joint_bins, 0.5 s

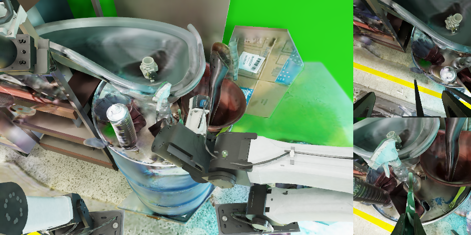R joints 69 58 36 -32 43 65, 197 -45 203, 79 14 -59, -5 -96 -29, 13. L joints 14 77 99 -83 6 12, 278 280 372, 50 1 -86, 0 -100 -1, 92. Camera -99 -15 715, 55 -3 -83, -6 -100 -1

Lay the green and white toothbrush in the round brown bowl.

46 135 151 109 67 83 0 128 128 128 128 128 128 255
